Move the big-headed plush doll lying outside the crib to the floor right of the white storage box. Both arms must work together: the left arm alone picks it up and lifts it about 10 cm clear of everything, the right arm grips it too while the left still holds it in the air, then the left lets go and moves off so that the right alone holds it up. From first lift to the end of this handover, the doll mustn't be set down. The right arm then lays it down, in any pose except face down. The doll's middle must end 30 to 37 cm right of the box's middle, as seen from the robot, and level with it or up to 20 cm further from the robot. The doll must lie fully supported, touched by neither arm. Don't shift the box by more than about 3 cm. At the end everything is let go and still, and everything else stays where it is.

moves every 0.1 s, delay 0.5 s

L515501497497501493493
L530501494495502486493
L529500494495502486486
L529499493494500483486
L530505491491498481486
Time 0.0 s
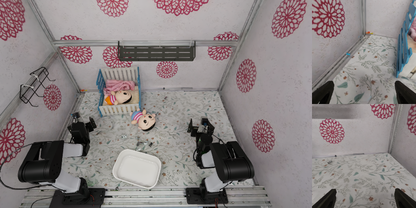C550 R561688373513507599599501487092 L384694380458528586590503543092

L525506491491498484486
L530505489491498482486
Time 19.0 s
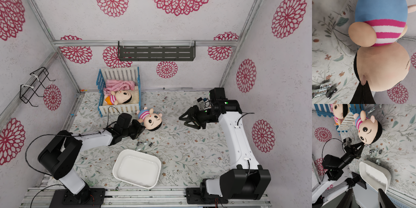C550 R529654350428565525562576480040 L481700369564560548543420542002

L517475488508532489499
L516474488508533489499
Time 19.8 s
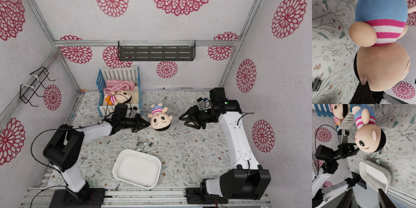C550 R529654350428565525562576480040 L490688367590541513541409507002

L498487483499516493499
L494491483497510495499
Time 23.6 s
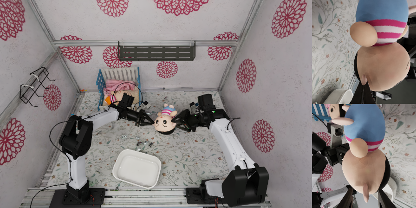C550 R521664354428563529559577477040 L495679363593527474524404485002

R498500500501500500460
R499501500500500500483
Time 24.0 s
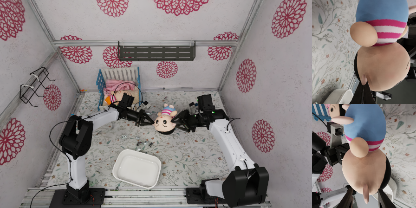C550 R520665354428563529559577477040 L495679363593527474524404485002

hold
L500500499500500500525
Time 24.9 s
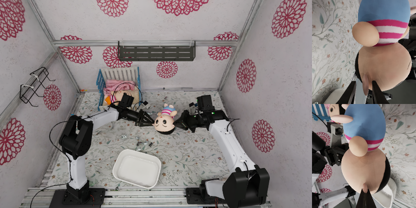C550 R520665354429564530560577478001 L495680363593528475525404485027

L461486505
R510501496498506499500 L461488500496502499500
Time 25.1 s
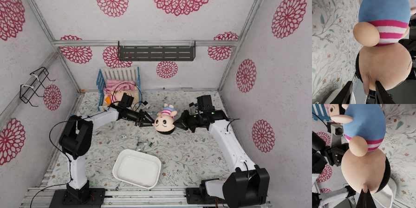C550 R520665354429564530560577478001 L495680363593528475525404485035

R520502491496513498500 L460488497495503498500
R520501491496513498500 L470490495495503498500
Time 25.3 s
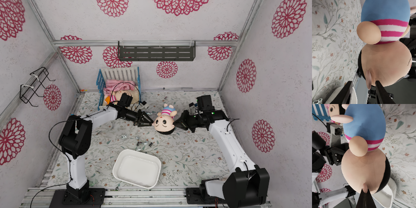C550 R520665353429564529560577478001 L491680365593529476526405484035

R527503489495518497500 L476489494495502498500
R531507489493521496500 L481489491495502498500
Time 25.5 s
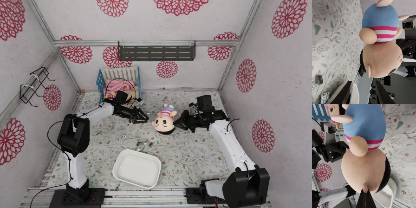C550 R520665353429564529560577478001 L484678369593530478526405481035

R537515486490525496500 L488489492495502498500
R539517485490526495500 L491491495496501498500
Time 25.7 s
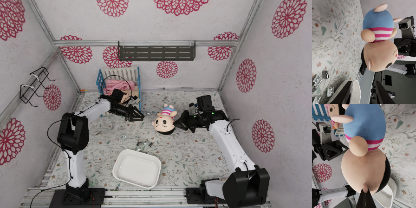C550 R520665353429564530559577476001 L479676371593530478526405480035

R539520485489527495500 L495493495495500498500
R538523485489527495500 L498494496495500498500
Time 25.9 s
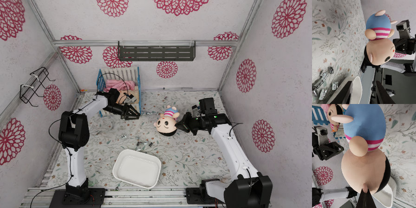C550 R523665351431564534558577472001 L473676372593530478526405480035

R538527485489525495500 L498494498496500498500
R539531484490522496500 L499494498496499498500
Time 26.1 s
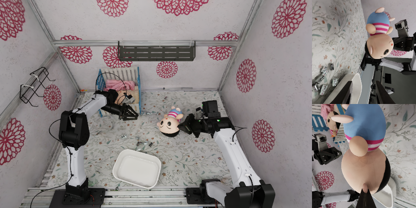C550 R527666349435566538556575465001 L471675371592530476526405480035

R530524489493516496500 L499494499496499498500
R527526489495510497500 L499495499497499498500
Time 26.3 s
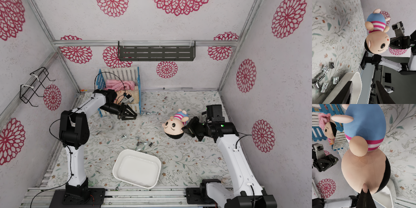C550 R532668347441568543552573456001 L470675371592530476525405480035

R526529489497505498500 L499496499
R524529489499502498500 L499498500
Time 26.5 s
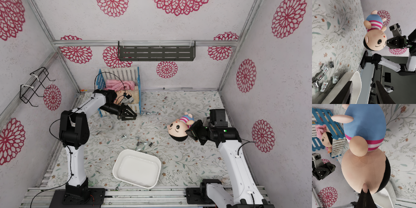C550 R537671344448571547547570446001 L470674370592530475525405480035

R519528491
R512524494503496498500
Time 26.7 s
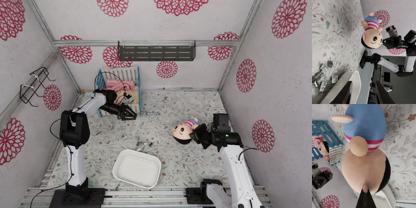C550 R542675342454573550541567439001 L470674370592529475525405481035

R508521497503496498500
R507518499503497498500
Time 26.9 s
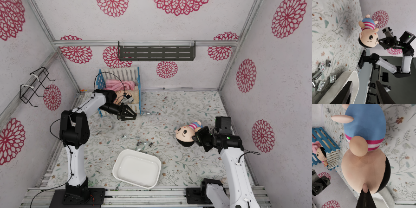C550 R546679340457575550538565434001 L470673370593528474524404484035

R504513501503497498500
R503511502503498499500
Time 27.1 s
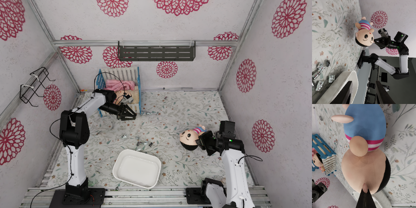C550 R550685338459577549535563431001 L469673370593527475524404485035

R503507502502499499526
R503503501501499499526
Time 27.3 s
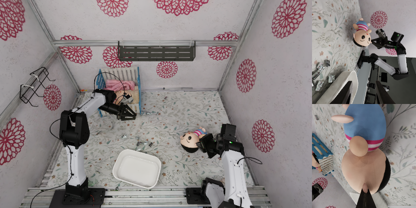C550 R552690337458577548536563431001 L469673370593527475523404484035

R504500500501500499527
R504500498500500499511
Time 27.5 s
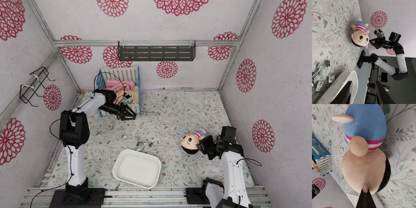C550 R552693336458577549537563432001 L469673370593527475523404484035

R508489492499500499506
R511479487
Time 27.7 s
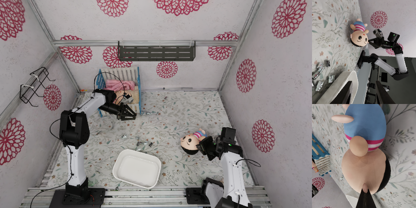C550 R552694336458576549538564433005 L469673370593527475523404484035

R512465485
R508459484
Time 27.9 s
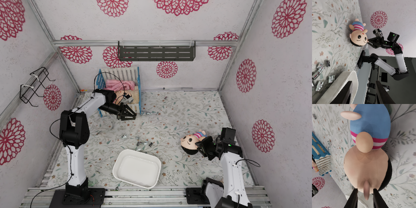C550 R552695337458576550539565434027 L469673370593527475523404484035

R503463483498497501500
R499476483496497502500
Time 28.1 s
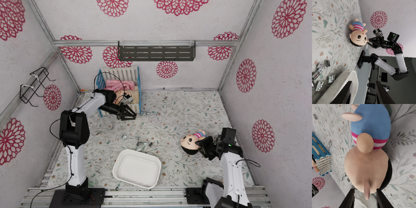C550 R553694337458575550538565435035 L469673370593527475523404484035

R497482484495498502500
R497485487495498502500
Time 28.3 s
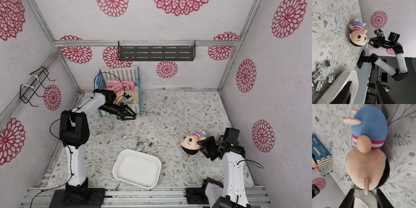C550 R555691336459575552538565434035 L469673370593527475523404484035

R498484490495499502500
R499485492496499502500
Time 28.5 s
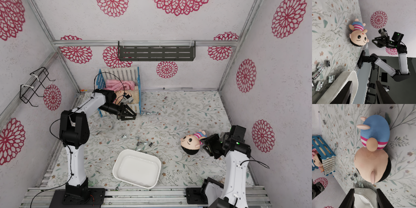C550 R558684336461575554539566436035 L469673370593527475523404484035

R499488492496499502500
R499490493497500501500
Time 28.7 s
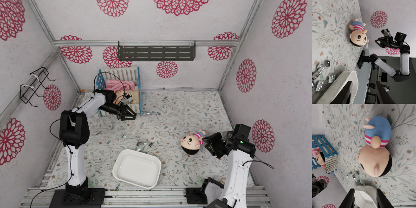C550 R558679334460574554539567436035 L469673370593527475523404484035

R500490493497500501500
R500490494497500501500
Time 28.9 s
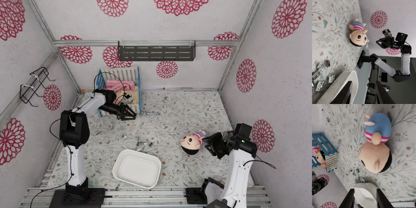C550 R558677333459575552539566436035 L469673370593527475523404484035

R500489494
R500493495
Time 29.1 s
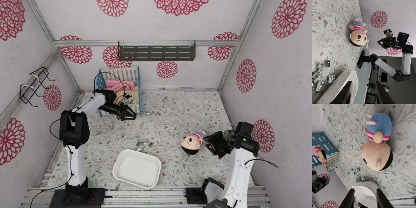C550 R558675333459575552539566436035 L469673370593527475523404484035

R500496495
R500498495
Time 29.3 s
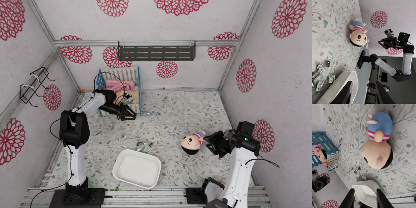C550 R558673333459575552539566436035 L469673370593527475523404484035

R500498495
R500498496
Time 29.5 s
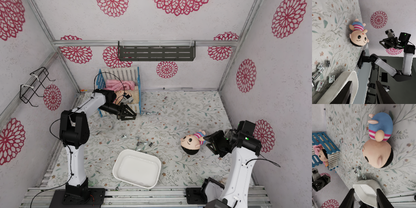C550 R558672332459575552539566436035 L469673370593527475523404484035

R500498497
R500499498
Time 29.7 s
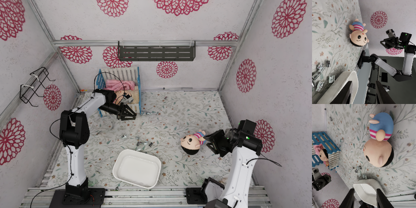C550 R558671332459575551539566436035 L469673370593527475523404484035

hold
hold
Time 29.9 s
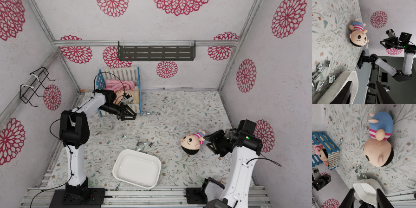C550 R558671332458575551539565435035 L469673370593527475523404484035

hold
hold
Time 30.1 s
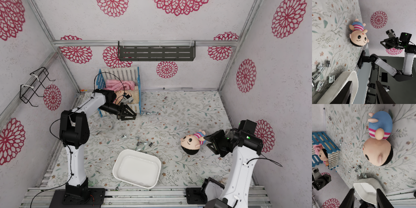C550 R558670332458576550539565435035 L469673370593527475523404484035

hold
hold
